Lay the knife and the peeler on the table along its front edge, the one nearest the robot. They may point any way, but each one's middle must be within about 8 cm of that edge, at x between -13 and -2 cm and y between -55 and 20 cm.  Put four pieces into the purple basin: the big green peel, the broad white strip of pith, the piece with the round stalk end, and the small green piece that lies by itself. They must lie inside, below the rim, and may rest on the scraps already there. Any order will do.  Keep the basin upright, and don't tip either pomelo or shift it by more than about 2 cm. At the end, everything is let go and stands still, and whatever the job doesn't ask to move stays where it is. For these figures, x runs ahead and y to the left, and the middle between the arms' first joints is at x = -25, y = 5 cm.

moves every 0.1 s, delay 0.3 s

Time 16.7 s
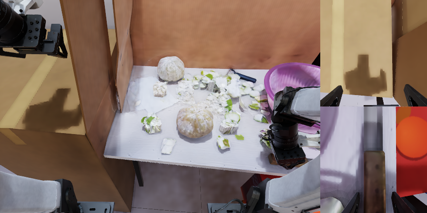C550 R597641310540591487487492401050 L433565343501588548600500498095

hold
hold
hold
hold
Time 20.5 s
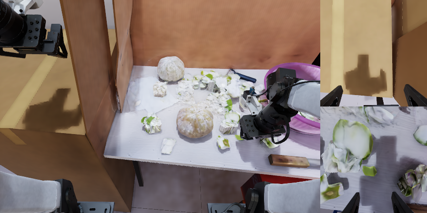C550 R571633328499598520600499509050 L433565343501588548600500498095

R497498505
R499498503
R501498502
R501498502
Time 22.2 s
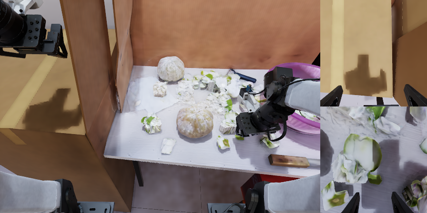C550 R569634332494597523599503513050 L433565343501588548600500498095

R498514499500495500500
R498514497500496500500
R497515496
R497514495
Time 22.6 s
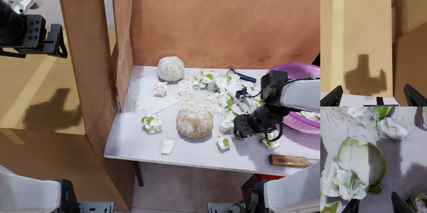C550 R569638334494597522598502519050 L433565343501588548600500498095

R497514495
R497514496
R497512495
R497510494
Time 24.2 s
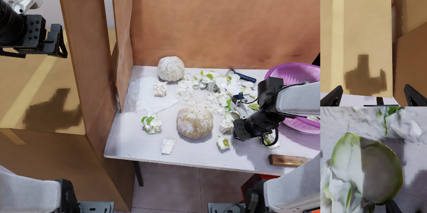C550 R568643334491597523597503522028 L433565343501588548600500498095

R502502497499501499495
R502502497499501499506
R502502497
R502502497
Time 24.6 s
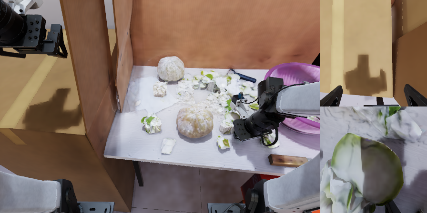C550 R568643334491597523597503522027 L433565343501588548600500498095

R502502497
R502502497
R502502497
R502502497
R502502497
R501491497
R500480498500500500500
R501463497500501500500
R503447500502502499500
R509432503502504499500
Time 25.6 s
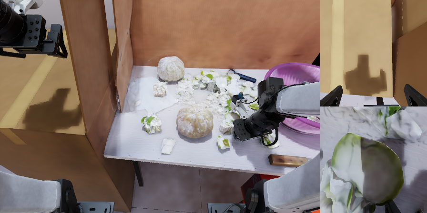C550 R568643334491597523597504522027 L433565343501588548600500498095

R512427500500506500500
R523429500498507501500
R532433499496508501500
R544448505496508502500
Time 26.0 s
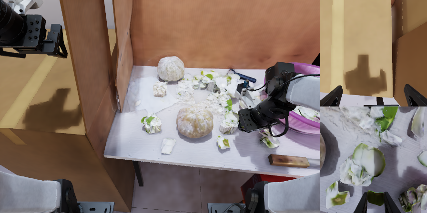C550 R569628336492596526598502522027 L433565343501588548600500498095

R550465512495507503500
R556488517495506503500
R558499523497505503500
R558508527499504502500
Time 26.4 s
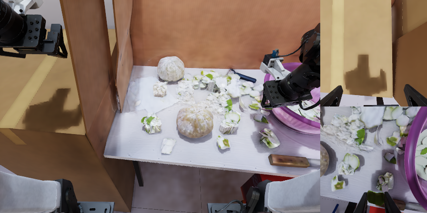C550 R580608340496595530599500513027 L433565343501588548600500498095

R559513531501504501500
R558520533502504500500
R559524535503504499500
R555527534504503499500
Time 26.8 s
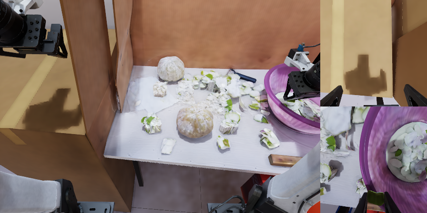C550 R602609348496597524600503503027 L433565343501588548600500498095

R552529532504502499500
R542527526504501499500
R535525523504500498500
R524519517504500498500
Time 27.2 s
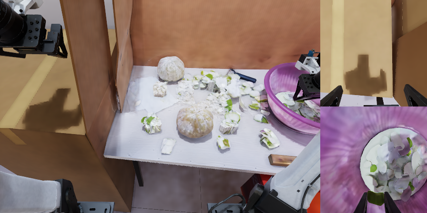C550 R620621357496597523600504498027 L433565343501588548600500498095

R518515514504500499500
R513506510504500499518
R510499508504500499518
R508495506503501499511
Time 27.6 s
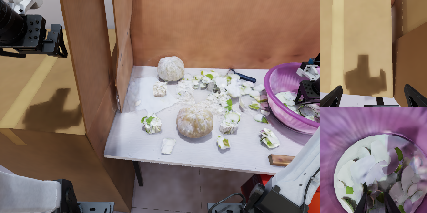C550 R628632362497597523600504498027 L433565343501588548600500498095

R507494505503501499500
R506494505
R506495504
R505495504
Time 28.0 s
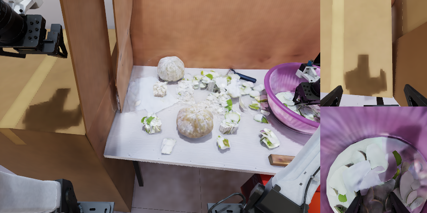C550 R630634363497597524600503499043 L433565343501588548600500498095

R504498502
hold
R499502500
R499502499
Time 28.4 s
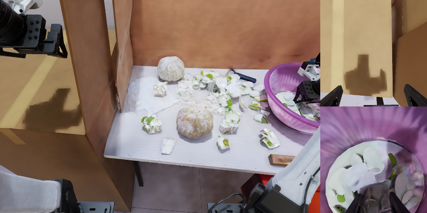C550 R631632364498596526600502498043 L433565343501588548600500498095

hold
hold
hold
R500489500
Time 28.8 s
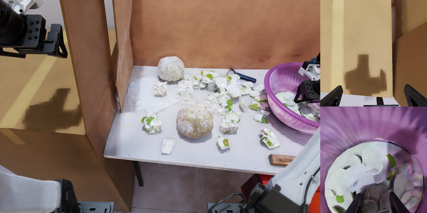C550 R632632364498596527600502498043 L433565343501588548600500498095

R500478500
R499461499
R495450496
R479443486
R464438478
R444443466498500501507
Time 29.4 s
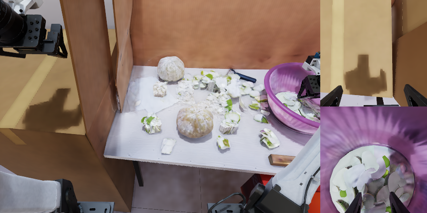C550 R633626366499596528600502498043 L433565343501588548600500498095

R430450461498500500507
R421470458498500500512
R423485459498500499509
R429500460498502498513
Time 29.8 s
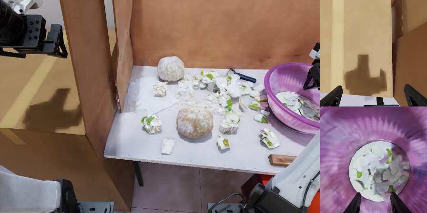C550 R624611360498596527600503497048 L433565343501588548600500498095

R434505463499502497509
R437509465500503496513
R438512466501503496509
R440517467501504496506
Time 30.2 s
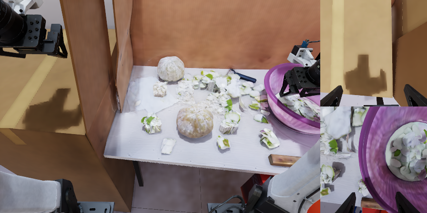C550 R597607346494597523600506500064 L433565343501588548600500498095

R441521467502505496500
R446525470502506496500
R450527472503507496500
R461527480503507496500
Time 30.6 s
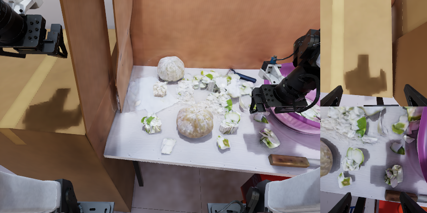C550 R574612334493598521600506503075 L433565343501588548600500498095

R470527485504508496500
R484524493504509496500
R491521498505508497500
R499512503506507497500
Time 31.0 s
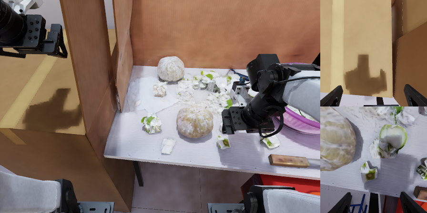C550 R555622324494598519600506505075 L433565343501588548600500498095

R502505505506504497500
R504501504505503497500
R504500502504502497500
R505501500503501496500
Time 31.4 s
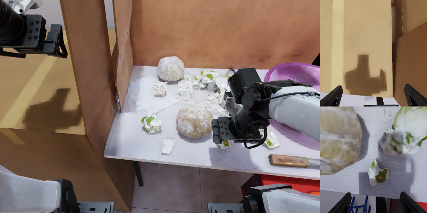C550 R550628322495598519600505499075 L433565343501588548600500498095

R505501500503501496500
R504500500502500497500
R502499500
hold
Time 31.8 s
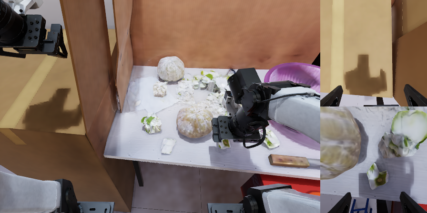C550 R551628323496598521600504498075 L433565343501588548600500498095

hold
hold
hold
hold
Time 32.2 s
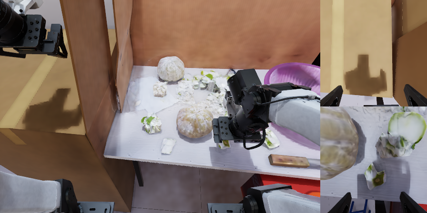C550 R551628323498597523600502498075 L433565343501588548600500498095

R500509502
R501517505
R501523506500500500495
R501522507500500500495
R501518508
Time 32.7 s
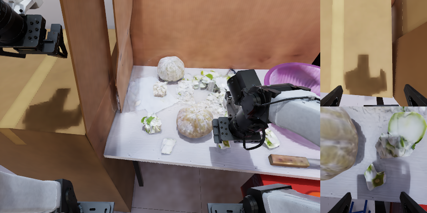C550 R551629323499597523600502498075 L433565343501588548600500498095

R501513509
R501511508
R501508506
R502508505
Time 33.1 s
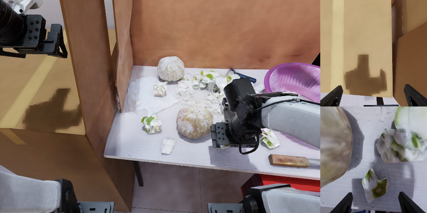C550 R551636323499598522600502498071 L433565343501588548600500498095

R502509503
R502511502
R501511501
R501508502
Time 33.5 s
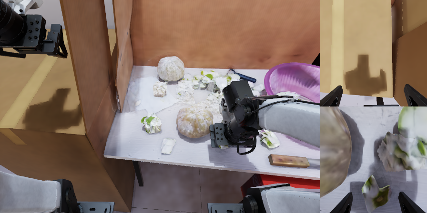C550 R551638325498597524600502498071 L433565343501588548600500498095

R502505502
R502503502
R502503500
R502503499499500500495
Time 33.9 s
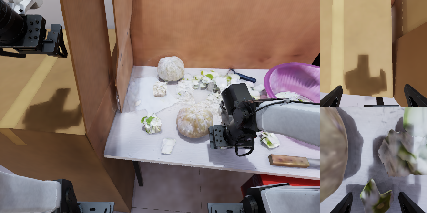C550 R551641325498597524600502498071 L433565343501588548600500498095

R502503499498500500495
R502503499499500500492
R501502499499500500492
R500500500500499500492
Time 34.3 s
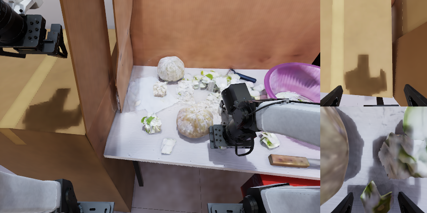C550 R551641326498597524600502498068 L433565343501588548600500498095

R499500500500499500492
R500500500500500500492
R500500500500500500492
R500500500500500501492
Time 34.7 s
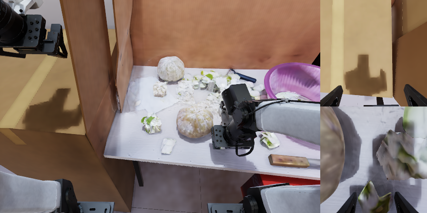C550 R552641325499597523600502498057 L433565343501588548600500498095

R500500500500500501492
R499500500500500500492
R499500500500500500492
R499500500500500500492
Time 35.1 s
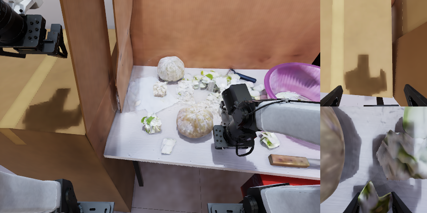C550 R552641325499597523600502498045 L433565343501588548600500498095

R499500500500500500492
R500500500500500500492
R500500500500500500495
R500500500500500500495
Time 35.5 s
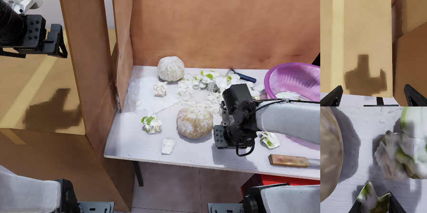C550 R552641325499597523600502498036 L433565343501588548600500498095

R500500500500500500506
hold
hold
hold
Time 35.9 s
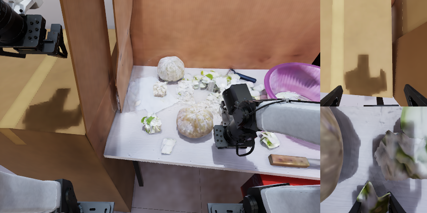C550 R552641325499597523600502498036 L433565343501588548600500498095

R500490499
R500480498
R501464498
R502449500501498500500
R511439503501497500500
R520436500499495500500
R535440501497494500500
R541444503496491500500
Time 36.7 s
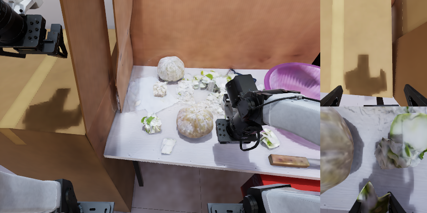C550 R552631326499597525600502498036 L433565343501588548600500498095

R548454507496488500500
R550464511496485501500
R553474514496483502500
R554479519498482502500
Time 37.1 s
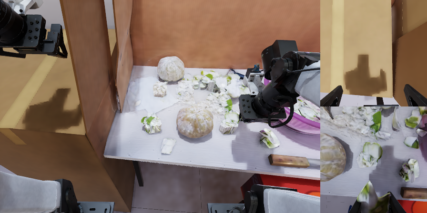C550 R566611331500596528600501497036 L433565343501588548600500498095

R555485523500482502500
R555491525501483502500
R555500526502484502500
R556507527502485502500
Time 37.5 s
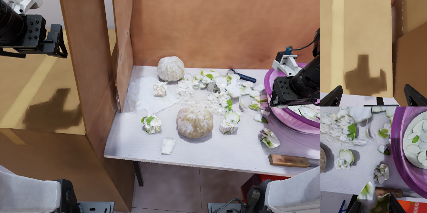C550 R587604338498597524600501504036 L433565343501588548600500498095

R553518527502486502500
R551526527503488502500
R541536523503490502500
R534540521504492501500
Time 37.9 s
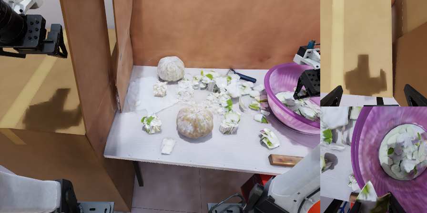C550 R608606346495597523599502514036 L433565343501588548600500498095

R523538517504494500500
R517535515505496500500
R510528512505497500500
R504526507503498501500
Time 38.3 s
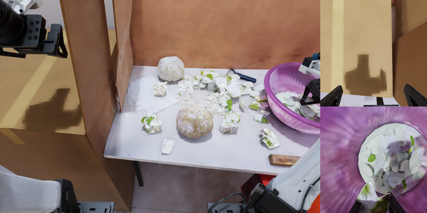C550 R622620351491597521598505521036 L433565343501588548600500498095

R500517504502498502525
R499509503502499502525
R498504502502499502515
R497503501501499502500
